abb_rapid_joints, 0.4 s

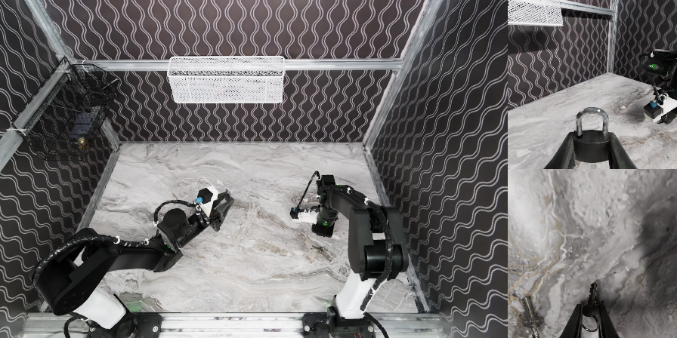R joints 2 101 59 -46 0 -69, 302 -297 17, 3 0 -100, 94 -33 3, 15. L joints -39 92 28 63 6 2, 326 20 189, 72 -70 -2, -70 -72 -2, 32. Camera -121 -66 892, 63 0 -78, 0 -100 0
T_ROB_R: MoveAbsJ [1.7,100.9,59.1,-46.2,0.0,-69.2], vmax, fine, tool0;
T_ROB_R: g_MoveTo 15.2;
T_ROB_L: MoveAbsJ [-39.3,91.6,27.8,63.3,5.6,1.7], vmax, fine, tool0;
T_ROB_L: g_MoveTo 32.0;

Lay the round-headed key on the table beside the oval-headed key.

T_ROB_R: MoveAbsJ [1.8,101.0,59.7,-48.9,0.1,-68.9], vmax, fine, tool0;
T_ROB_R: g_MoveTo 0.0;
T_ROB_L: MoveAbsJ [-39.3,91.6,27.8,63.2,5.6,1.7], vmax, fine, tool0;
T_ROB_L: g_MoveTo 0.0;
